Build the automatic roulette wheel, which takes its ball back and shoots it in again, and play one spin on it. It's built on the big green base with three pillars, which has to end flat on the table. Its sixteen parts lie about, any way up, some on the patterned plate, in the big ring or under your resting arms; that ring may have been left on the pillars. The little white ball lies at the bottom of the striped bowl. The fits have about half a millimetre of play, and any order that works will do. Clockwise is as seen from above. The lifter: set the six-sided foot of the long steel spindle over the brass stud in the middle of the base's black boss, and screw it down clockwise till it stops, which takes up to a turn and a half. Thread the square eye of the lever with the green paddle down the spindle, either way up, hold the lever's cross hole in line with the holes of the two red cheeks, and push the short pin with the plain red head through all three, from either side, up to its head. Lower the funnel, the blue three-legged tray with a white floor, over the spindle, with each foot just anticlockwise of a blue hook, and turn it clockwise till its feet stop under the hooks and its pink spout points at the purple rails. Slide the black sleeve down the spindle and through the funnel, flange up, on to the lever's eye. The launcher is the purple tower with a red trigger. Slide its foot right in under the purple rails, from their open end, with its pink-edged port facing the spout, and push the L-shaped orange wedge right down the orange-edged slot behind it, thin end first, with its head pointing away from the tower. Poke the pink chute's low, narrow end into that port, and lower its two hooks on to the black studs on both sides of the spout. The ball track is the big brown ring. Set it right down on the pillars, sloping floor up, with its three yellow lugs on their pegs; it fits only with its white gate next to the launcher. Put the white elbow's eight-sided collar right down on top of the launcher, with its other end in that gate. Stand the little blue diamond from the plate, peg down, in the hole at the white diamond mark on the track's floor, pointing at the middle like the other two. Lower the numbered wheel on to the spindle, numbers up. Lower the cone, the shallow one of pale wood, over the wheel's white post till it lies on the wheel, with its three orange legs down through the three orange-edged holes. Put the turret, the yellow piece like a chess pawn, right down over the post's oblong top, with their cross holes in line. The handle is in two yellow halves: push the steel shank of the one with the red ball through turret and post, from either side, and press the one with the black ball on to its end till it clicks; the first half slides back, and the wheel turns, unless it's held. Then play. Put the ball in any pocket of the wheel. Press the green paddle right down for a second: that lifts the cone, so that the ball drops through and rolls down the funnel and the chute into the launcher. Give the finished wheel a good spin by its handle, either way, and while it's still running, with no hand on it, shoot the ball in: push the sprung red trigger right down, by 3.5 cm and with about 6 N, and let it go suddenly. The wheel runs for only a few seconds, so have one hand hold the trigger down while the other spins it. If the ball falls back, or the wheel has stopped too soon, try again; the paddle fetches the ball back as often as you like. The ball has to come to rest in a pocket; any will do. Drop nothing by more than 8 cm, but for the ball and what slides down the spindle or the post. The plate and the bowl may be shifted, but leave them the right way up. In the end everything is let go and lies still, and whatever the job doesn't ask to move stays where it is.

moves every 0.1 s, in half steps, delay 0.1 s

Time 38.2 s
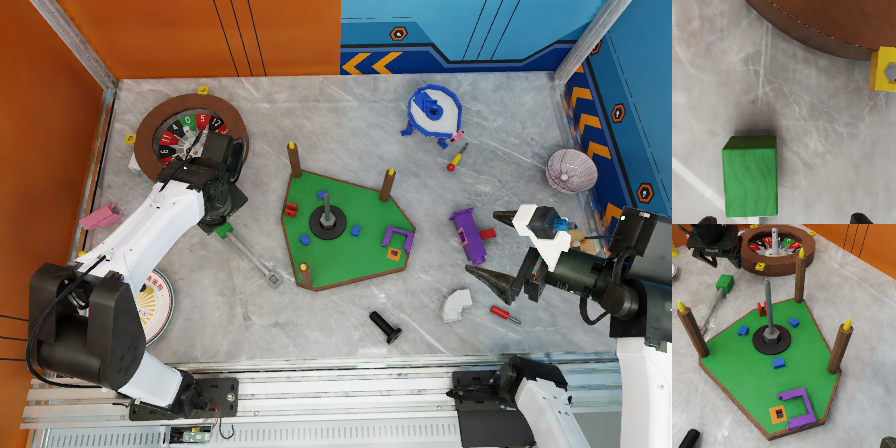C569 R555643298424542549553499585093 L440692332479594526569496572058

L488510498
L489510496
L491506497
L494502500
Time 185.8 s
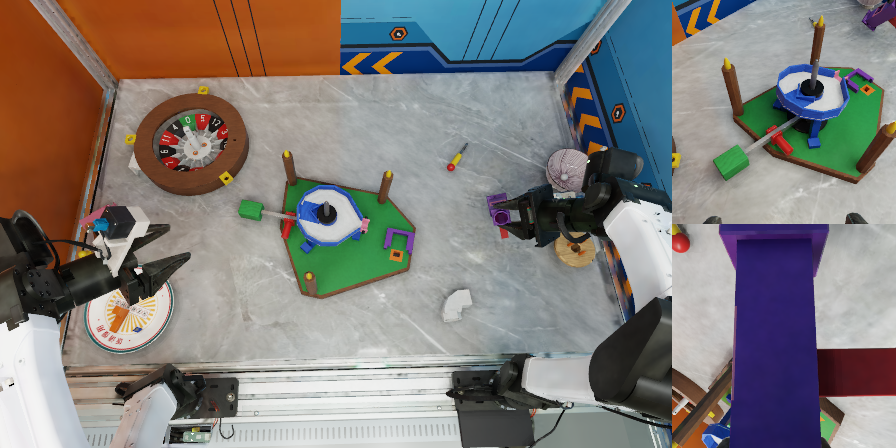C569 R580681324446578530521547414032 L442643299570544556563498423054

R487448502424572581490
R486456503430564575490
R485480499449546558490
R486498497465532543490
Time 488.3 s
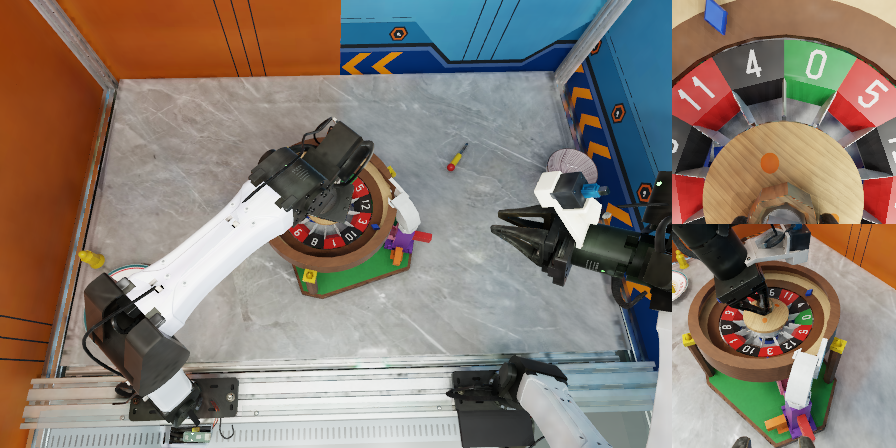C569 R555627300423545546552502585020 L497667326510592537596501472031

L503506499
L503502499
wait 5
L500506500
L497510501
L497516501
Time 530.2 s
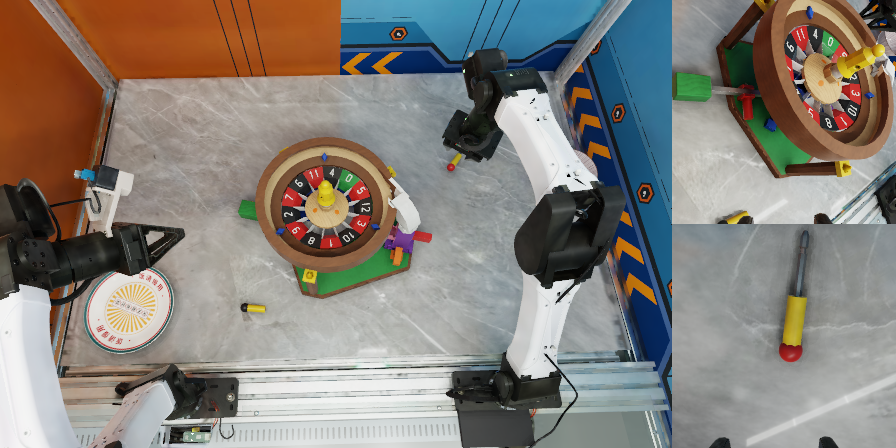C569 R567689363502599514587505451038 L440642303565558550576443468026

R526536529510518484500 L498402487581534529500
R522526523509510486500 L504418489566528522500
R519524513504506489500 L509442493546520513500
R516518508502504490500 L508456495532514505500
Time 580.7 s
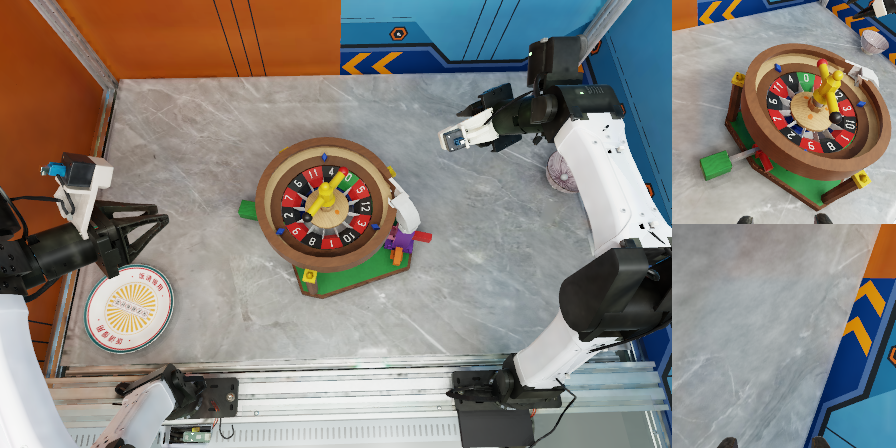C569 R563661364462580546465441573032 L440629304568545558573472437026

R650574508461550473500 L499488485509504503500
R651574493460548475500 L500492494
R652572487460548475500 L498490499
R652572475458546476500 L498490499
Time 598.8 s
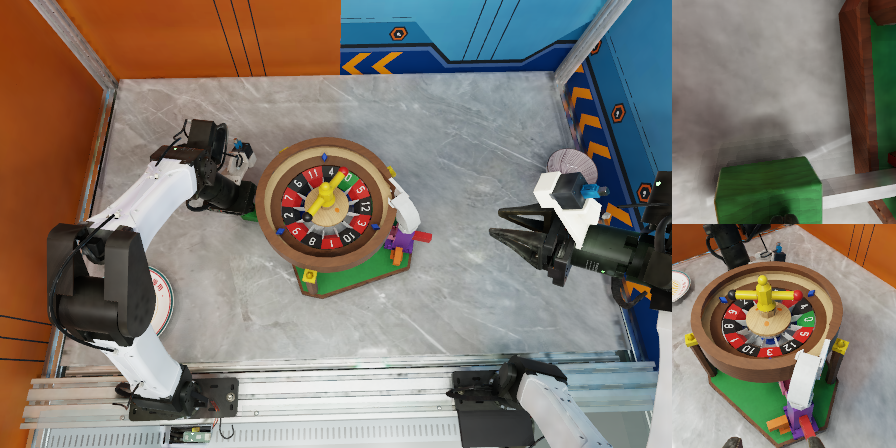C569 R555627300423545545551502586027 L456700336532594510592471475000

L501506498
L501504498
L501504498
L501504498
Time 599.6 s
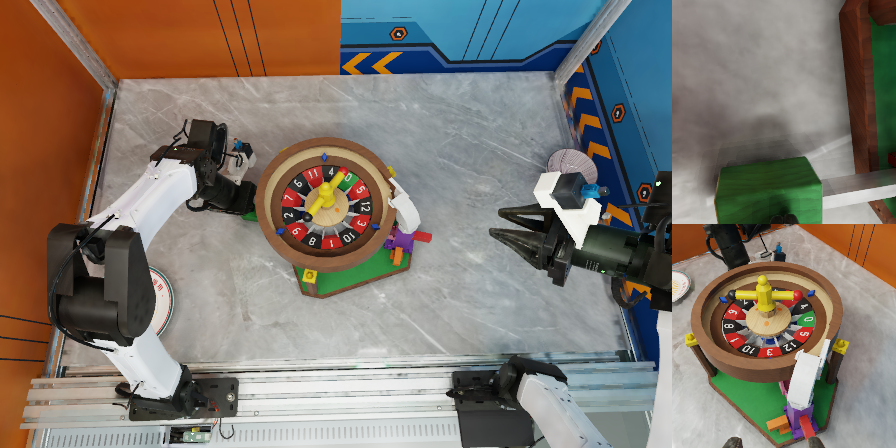C569 R555627300423545545551502586027 L456700336532594510592471475000

L501504498
L501504498
L501504498
R502516511501496498500 L501492498
R503530522499494497500 L500478500
R506570547498488493500 L496452501500500500500
R508598567502482488500 L491426501
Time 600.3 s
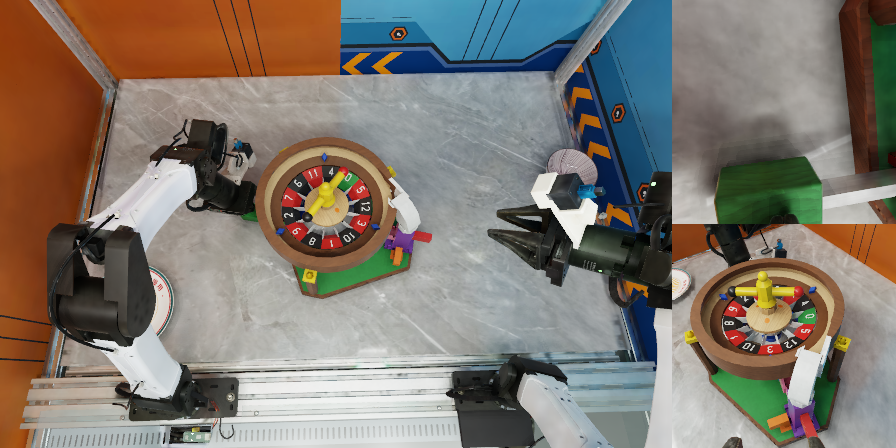C569 R555630301423546544551503586028 L456700336532594510592471475000

R507630575503476486500 L475390497
R504642572509472482500 L463364491504502499500
R501648556514470480500 L437338473506502500500
R497648544518468479500 L420316458506504500500
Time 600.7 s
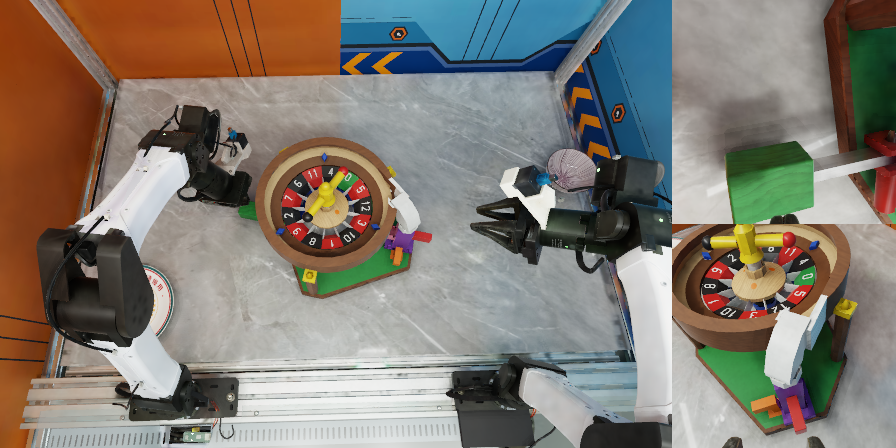C569 R556652311420551532542510590028 L453690337532594509593471476000

R494648528519466482500 L432312435508510501500
R492648516517466483500 L454322415506518502500
R493618508516472485500 L514354399506530506500
R492588504517476487500 L560378394507538509500
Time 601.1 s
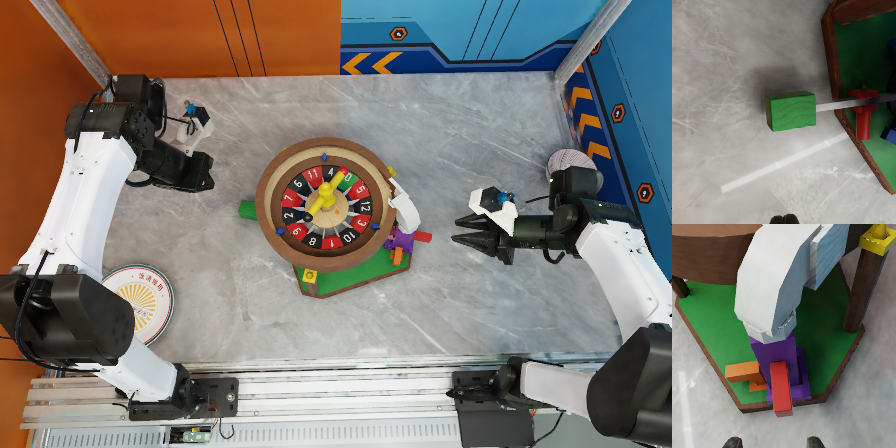C569 R555676313419554521529507595028 L443666333531594513592474472000

R497546503517484489500 L596408395513544511500
R497522503512488491500 L615424399519548513500
R497512501506492494500 L609436399523546513500
R496510499502494494500 L600446400523542513500
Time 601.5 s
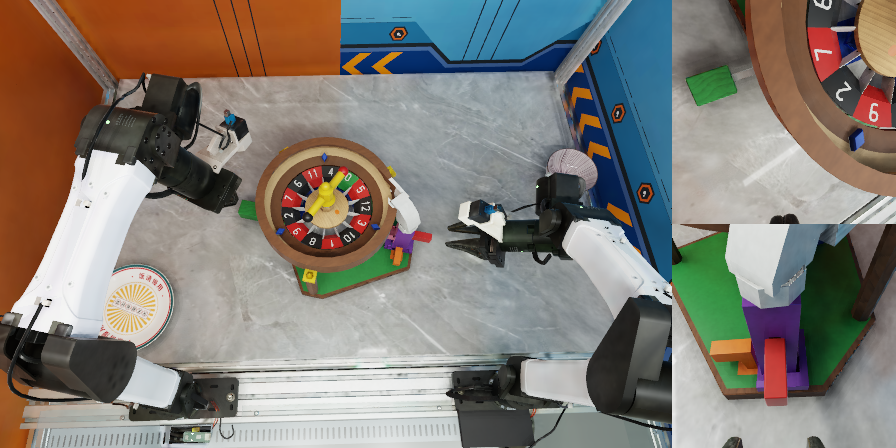C569 R555683314419556519523500597028 L461654319530595510583479448000

R497510497499494496500 L596460418526538511500
R495510496499496496500 L597468439528538510500
R497508497 L599488479530536507500
R499504497 L602500512530534505500
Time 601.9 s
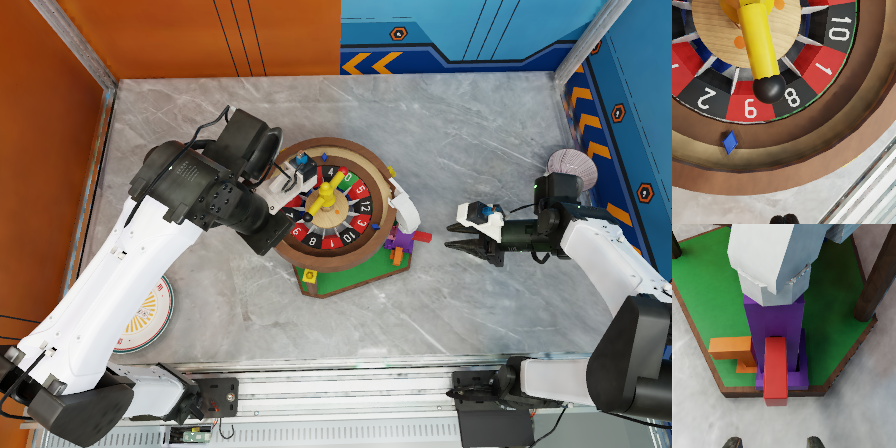C569 R554684314420557518521499598028 L482651304528595510565489425000

L582506532525524501500
L563502542523518500500
L534478536523510496500
L516462527522504493500
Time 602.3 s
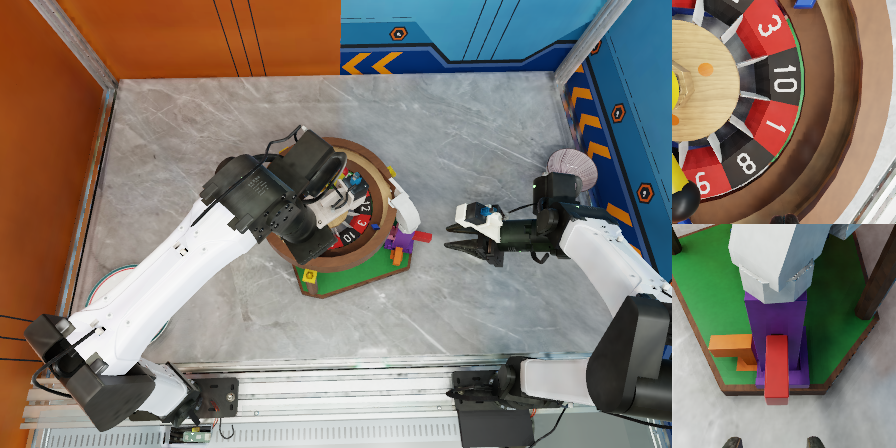C569 R555684314420557518521498598028 L495658305526596511554495416000

L504456518517502494500
L502458513515502495500
L500460511513502494500
L498464510512502496500
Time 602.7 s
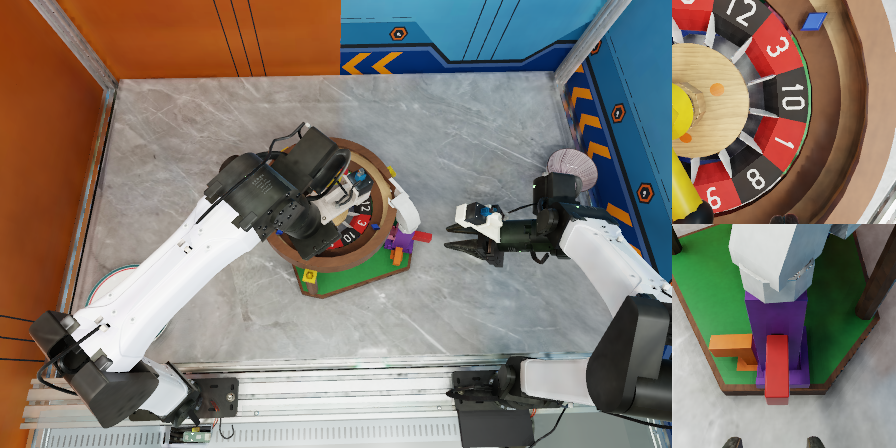C569 R554684314420557518521499598028 L496657307527595514553497415000

L498470506510500497500
L497478503508500496500
L494484498
L495488496
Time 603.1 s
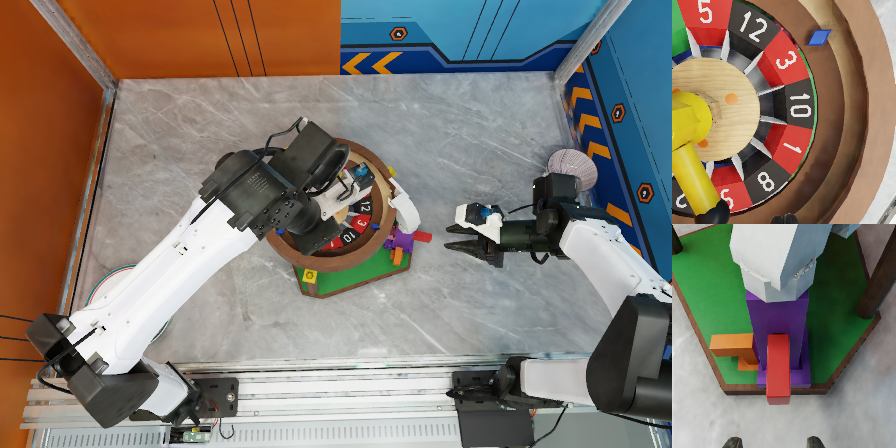C569 R554684314420557518521499598028 L497655308528594517553500415000

L497492497
L499498497
hold
L501504498
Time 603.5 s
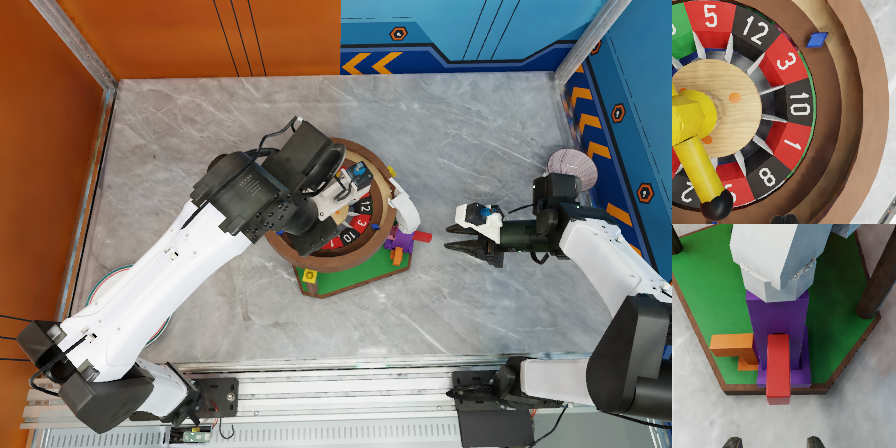C569 R554684314420557518521499598028 L496653308529594519552501415000

L498504499
L500504500
L500504500
L501504498
L501504498
L500504500
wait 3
R492506504 L501510498
R483512505 L503518499
R476516506 L503526499
R475518510 L504522501
R480514514 L505516504
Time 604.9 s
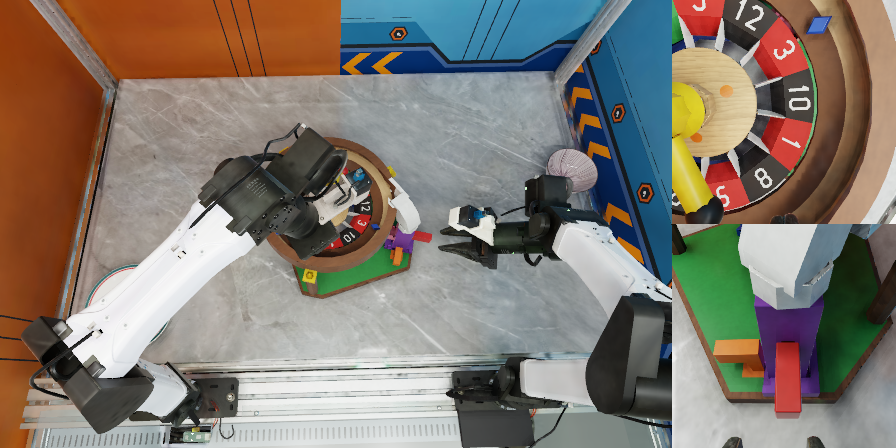C569 R551686313420557516519499598028 L496658307527595517552500415000

R484514515 L507508505504500495500
R488512517 L509502505504500495500
R490512516 L507502505504500495500
R491514514 L505506504
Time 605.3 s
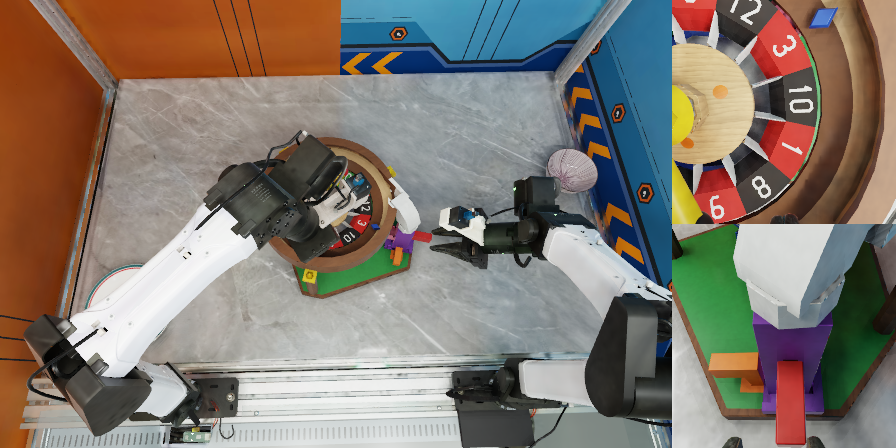C569 R548688314419557516519499598028 L496661307527595517552500415000

R491516514 L504508501
R491516512 L506504502
R496512511 L505498504
R501510509 L505492504
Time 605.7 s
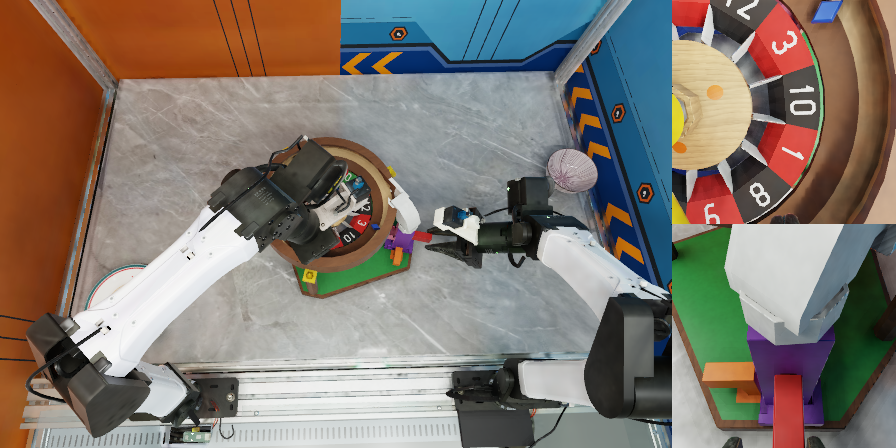C569 R546689314419557517519498598028 L496663307527595517552500415000

R504510508 L504490501
R504510508 L504490501
R504510506 L502492501
R502508505 L502492501
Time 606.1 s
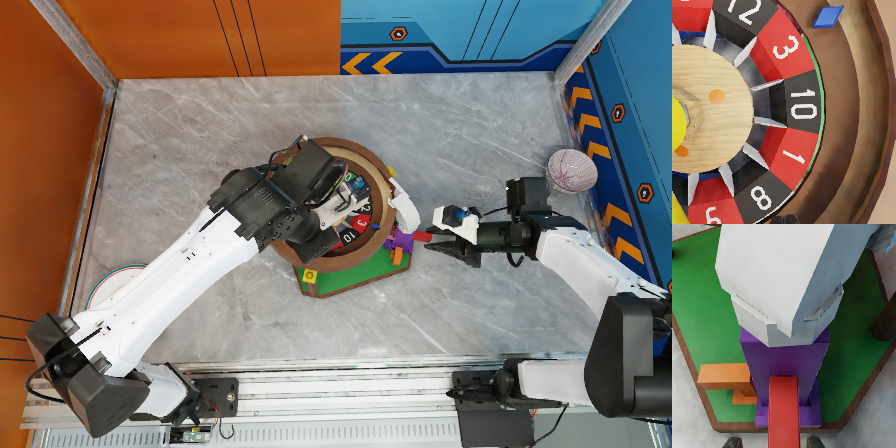C569 R546689315420557517520498598028 L496663308528594517552500415000

R502504505 L503494499
hold
hold
hold
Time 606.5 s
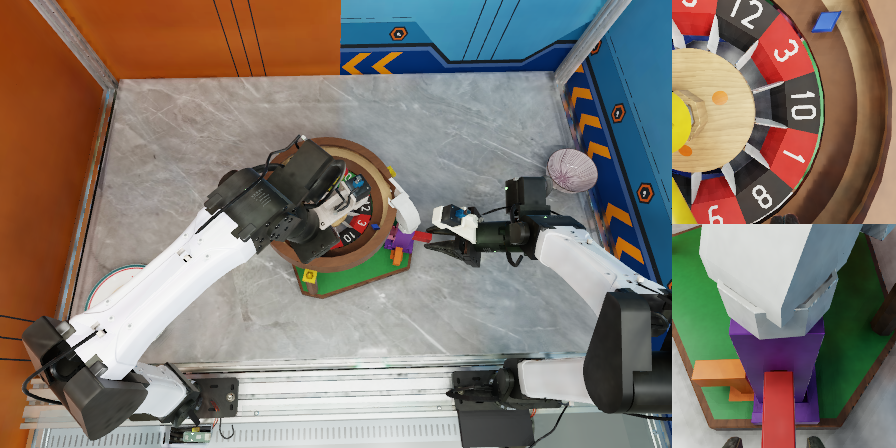C569 R546690315420558518521499598028 L496662308529594518552501415000

hold
R500498500499498502472
R500498500499498502472
R500498500499498502487
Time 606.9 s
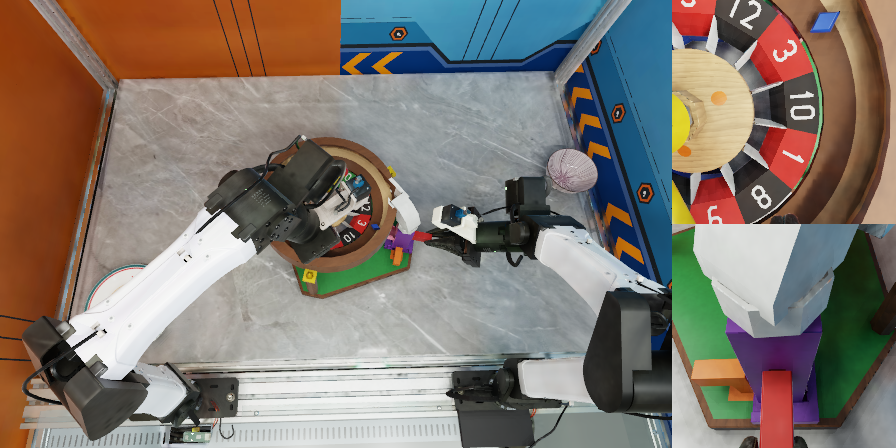C569 R546690315420558518521499598014 L496662308529594518552500415000

R500498500499498502487
R500498500499498502487
hold
hold
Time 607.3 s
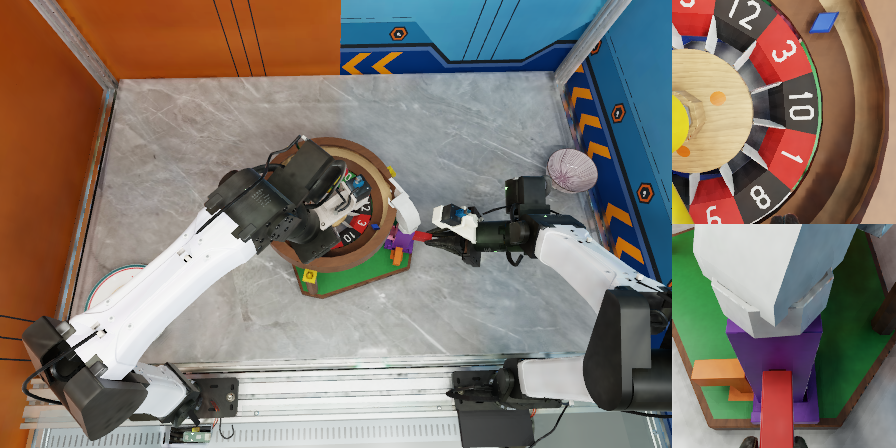C569 R546690315420557517521500598014 L496662308529594518552500415000

hold
hold
hold
hold
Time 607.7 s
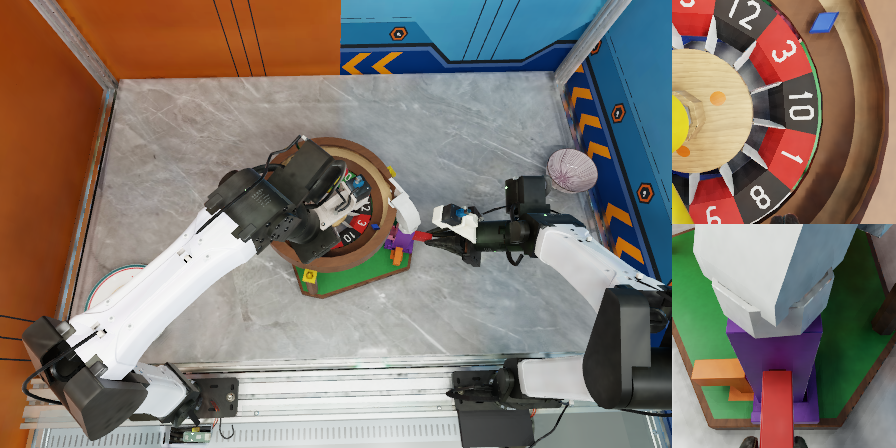C569 R546690315420557517520500598014 L496662308529594518552500415000

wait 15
R506522496496502494490
R512546491491504488490
R512546490490504488490
R517564487487504483490
R521576484486506480490
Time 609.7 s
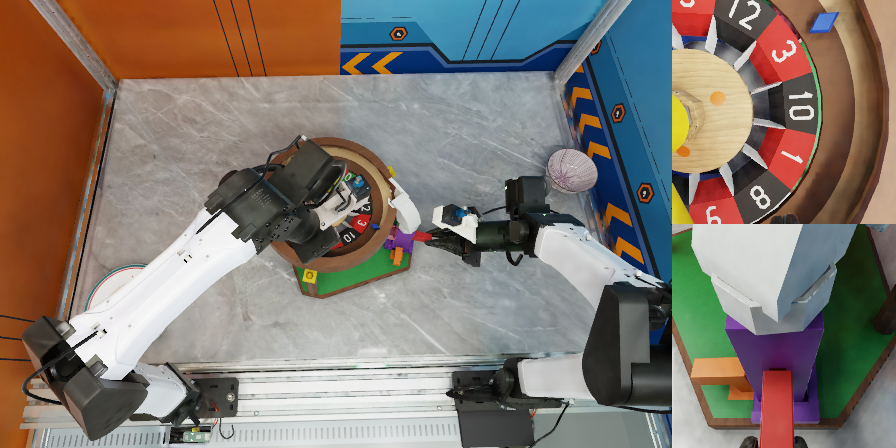C569 R546691315419557516520500598014 L496662308529594518552500415000

R521586482485508477490
R521576482485508477490
R524576481486508476490
R525576479484508475490
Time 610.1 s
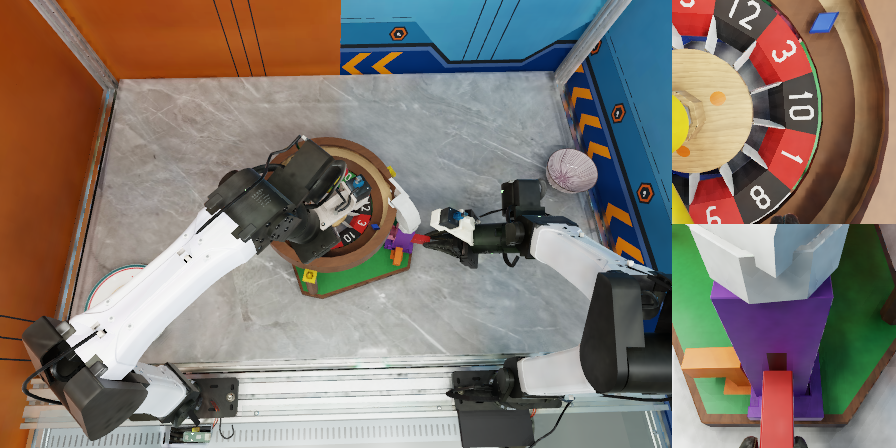C569 R546695315419557516519501598014 L496662308529594518552500415000

R527580478484510473490
R527580478482510472490
R527574478482510472490
R527574478482510472490
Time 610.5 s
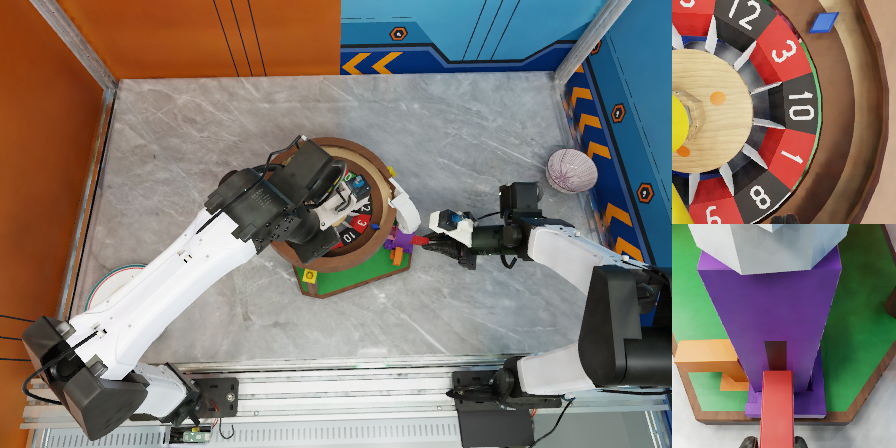C569 R546697315419557516519500598014 L496662308529594518552500415000

R529578474481510470490
R530580475479510469490
R530576475479510469490
R530570475481510470490
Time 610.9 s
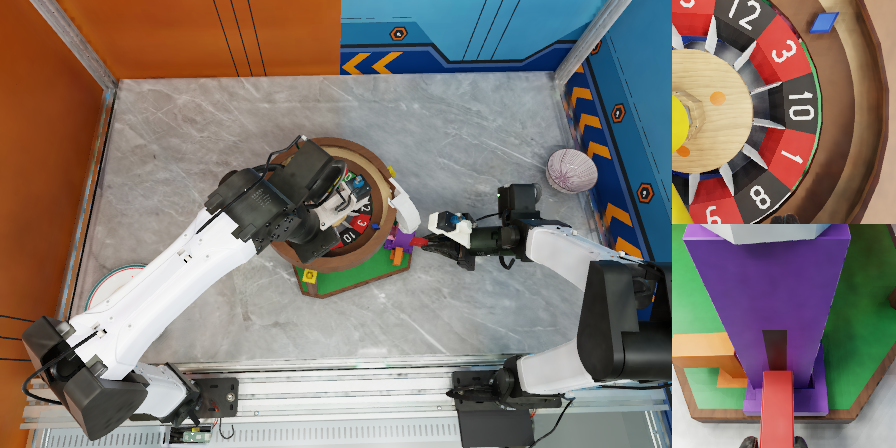C569 R546699315419557516519501598014 L496662308529594518552500415000

R530570475481510470490
R530570475481510470490
R531570473481510470490
R531570473481510470490
R531570473481510470490
R531570473479510469490
R531570473479510469490
R531570473481510470490
R530570475481510470490 L452500574
R530570475481510470490 L404500646
R531570473481510470490 L365504702
R530570475481510470490 L349516709498506506500
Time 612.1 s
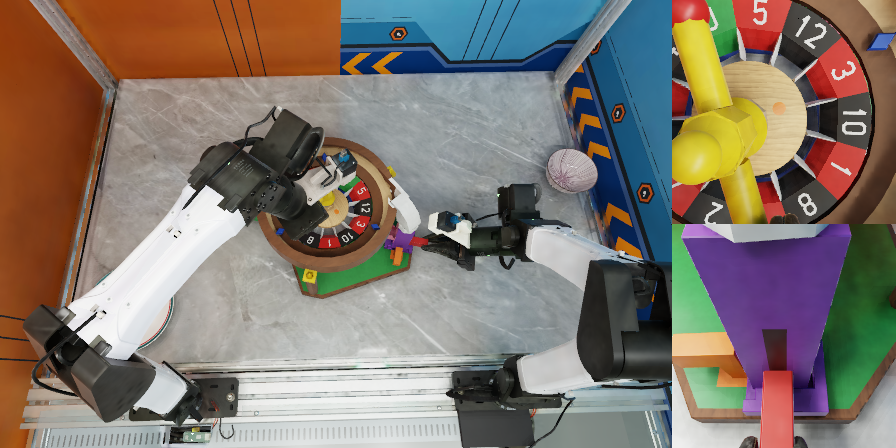C569 R546699315419557516519501598014 L489659322532593520556499417000

R530570475479510469490 L398526627497512509500
R530570475481510470490 L458522538494520506500
R531570473481510470490 L501490475490520503500
R530570475481510470490 L515454471492516499500
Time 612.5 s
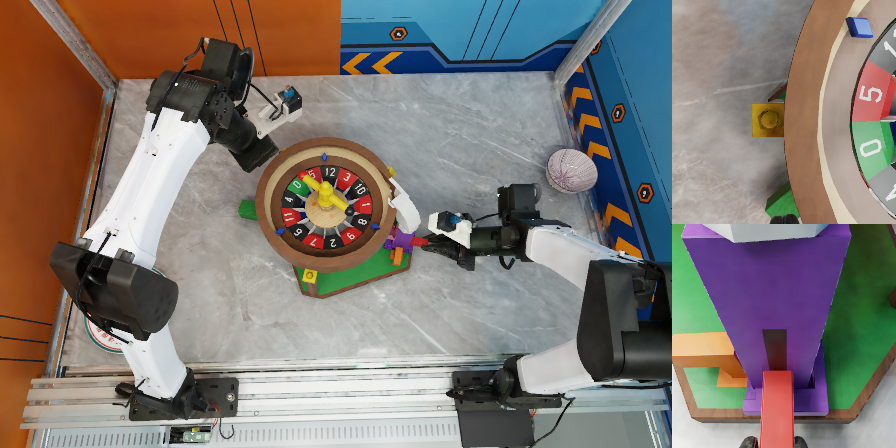C569 R546699315419557516519501598014 L471661346527593523558503418000

R530570475479510469490 L505444481494510500500
R530570475481510470490 L501462481489506500500
R528564476482510472532 L494502475482504504500
R525560477484508475532 L494524476481504506500
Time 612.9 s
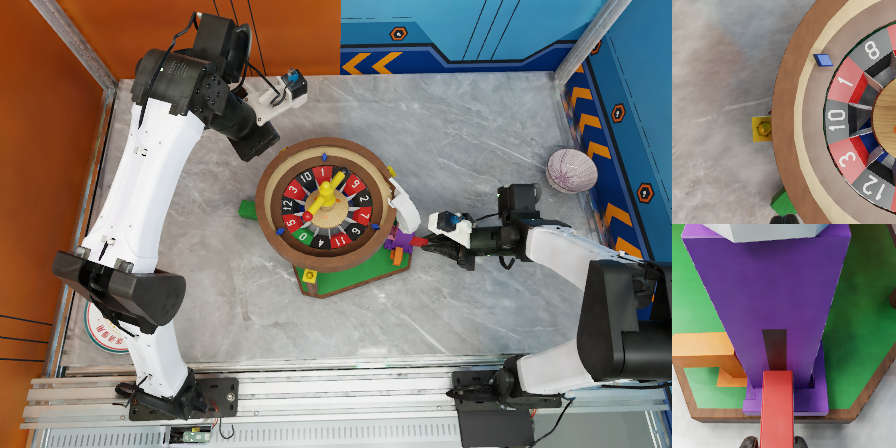C569 R547700315420558516520501598017 L474649346531592526554506416000

R510526489491504488524 L495530479482502504500
R489474507507496511500 L497526486486502503500
R504456508509496512500 L497522490489502502500
R521448506507498509500 L498522493491502501500
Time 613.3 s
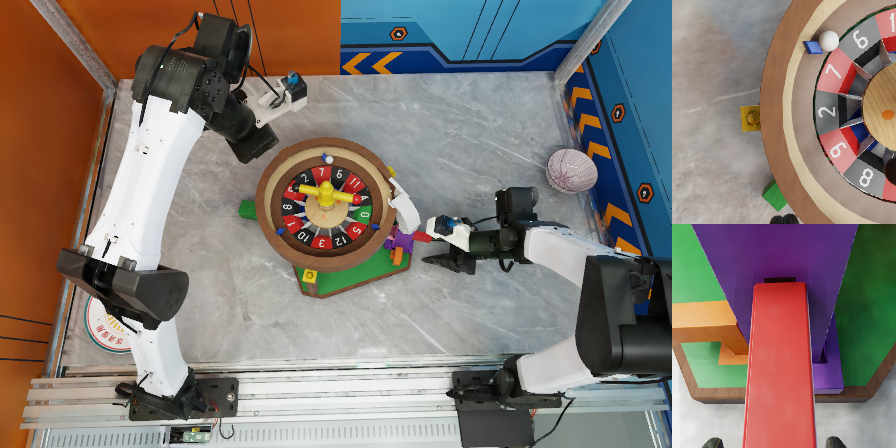C569 R547703314422561513519503598045 L473650344529593522553503415000

R523460502505500504500 L499518496493502502500
R516474497 L499512496
R503486492 L499510496
R499490496 L499508497
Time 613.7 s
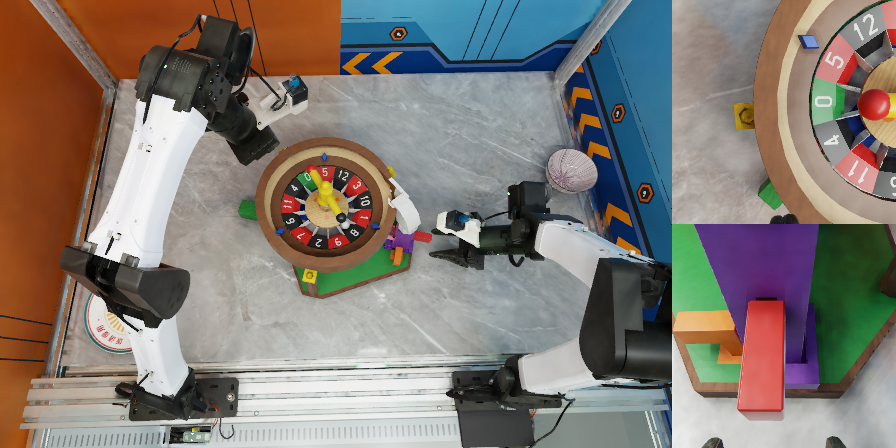C569 R550698315420559515519501598045 L473651343529594520553501415000

R500488500 L499506497
R499488502 L498504499
R501490503 L498504499
R499494502
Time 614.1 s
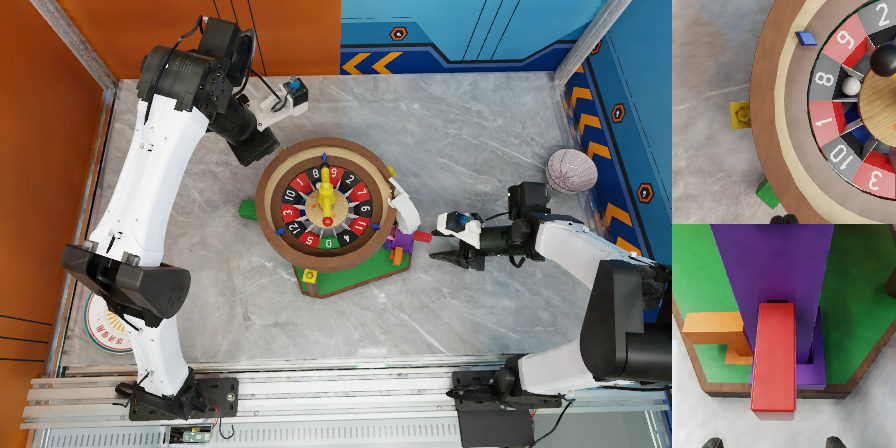C569 R550697314420559514518500598045 L473652343529594518552501415000

hold
hold
hold
hold
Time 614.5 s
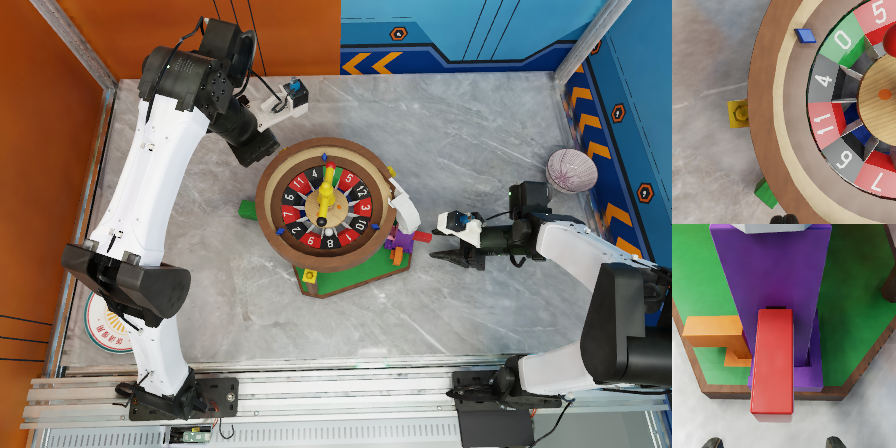C569 R550697315420558515518500598045 L473652343529594518552500415000

hold
hold
hold
hold
